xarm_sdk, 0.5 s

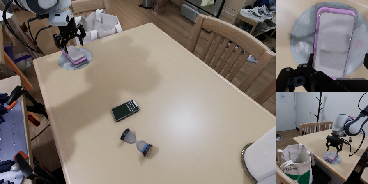R 420 314 56, -4 6 -100, 94 33 -2, 87. Camera 372 -423 533, 31 55 -78, 87 -49 -1
arm.set_servo_cartesian([419.9, 314.4, 55.6, -179.1, -3.7, 109.1])
arm.set_gripper_position(842)

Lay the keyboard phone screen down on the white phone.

arm.set_servo_cartesian([443.6, 226.2, 74.5, -179.4, -13.1, 125.6])
arm.set_gripper_position(850)
